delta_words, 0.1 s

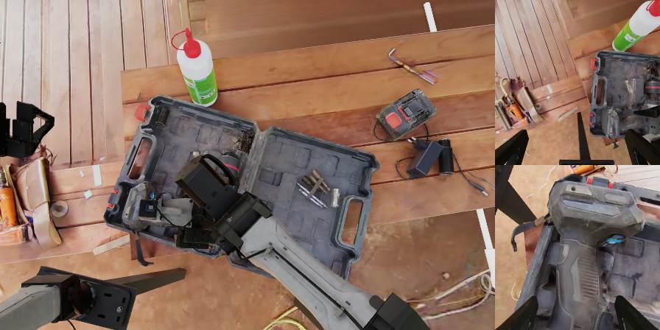R -131 701 76, -59 80 4, 5 -1 100, 76. L -325 453 189, 11 88 47, 98 -1 -20, 95. Camera 769, 0 97 25, 100 0 0

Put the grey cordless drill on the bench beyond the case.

R left 8 down 9 away 5 cw 1 close 1
